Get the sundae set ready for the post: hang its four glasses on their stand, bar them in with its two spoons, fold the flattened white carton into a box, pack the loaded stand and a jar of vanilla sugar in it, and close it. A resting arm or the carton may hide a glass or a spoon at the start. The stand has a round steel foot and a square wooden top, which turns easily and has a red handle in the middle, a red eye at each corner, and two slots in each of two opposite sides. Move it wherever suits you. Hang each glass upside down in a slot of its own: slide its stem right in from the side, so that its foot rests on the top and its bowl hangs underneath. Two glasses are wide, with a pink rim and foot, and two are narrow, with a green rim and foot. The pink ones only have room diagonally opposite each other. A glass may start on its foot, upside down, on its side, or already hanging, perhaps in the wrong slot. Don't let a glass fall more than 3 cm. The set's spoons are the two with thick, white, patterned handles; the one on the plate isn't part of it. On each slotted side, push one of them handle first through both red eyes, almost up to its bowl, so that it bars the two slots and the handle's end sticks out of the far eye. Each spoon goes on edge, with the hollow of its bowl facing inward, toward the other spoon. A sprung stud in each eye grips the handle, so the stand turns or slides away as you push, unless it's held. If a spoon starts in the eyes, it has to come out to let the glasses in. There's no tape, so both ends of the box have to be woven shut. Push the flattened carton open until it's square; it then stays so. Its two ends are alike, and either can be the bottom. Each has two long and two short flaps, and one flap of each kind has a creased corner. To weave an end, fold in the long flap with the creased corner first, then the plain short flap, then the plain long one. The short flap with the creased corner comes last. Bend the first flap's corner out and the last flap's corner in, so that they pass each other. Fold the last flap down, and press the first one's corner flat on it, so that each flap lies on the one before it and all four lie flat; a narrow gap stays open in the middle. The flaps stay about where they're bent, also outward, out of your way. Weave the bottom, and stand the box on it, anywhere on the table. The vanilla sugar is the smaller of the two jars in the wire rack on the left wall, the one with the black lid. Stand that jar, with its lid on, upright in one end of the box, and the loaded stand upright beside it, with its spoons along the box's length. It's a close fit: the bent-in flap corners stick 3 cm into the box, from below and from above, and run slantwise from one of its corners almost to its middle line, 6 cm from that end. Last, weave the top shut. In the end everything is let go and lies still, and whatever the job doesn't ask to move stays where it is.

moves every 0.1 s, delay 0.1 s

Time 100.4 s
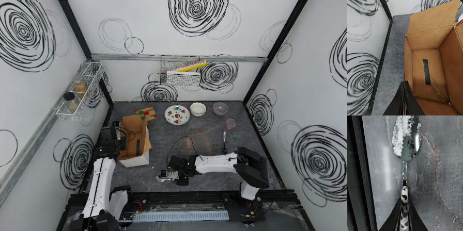C550 R510720312476597498498501600013 L425678352483573566598509515003

L516501501503511461500
L516501500503510461500
L516503499502510464500
L516504498502510466500
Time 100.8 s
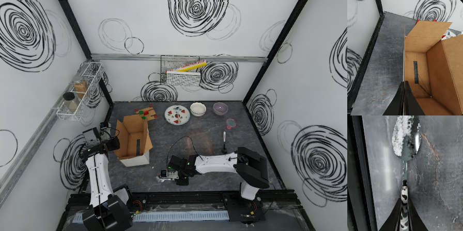C550 R511720312476597498498501600013 L424678353509570570596474513003

L515504496501509470500
L513504495501508474500
L512503495500507483500
L511504494498506490500
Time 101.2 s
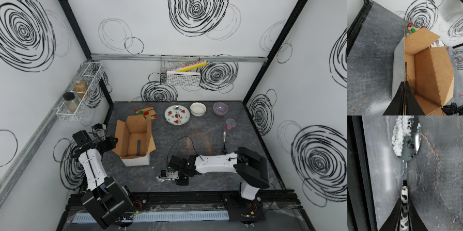C550 R511720312476597498498501600013 L424679354530562572586449508003

L511503494497505495500
L509504494497504496500
L509504494497503496500
L508504494497503496500
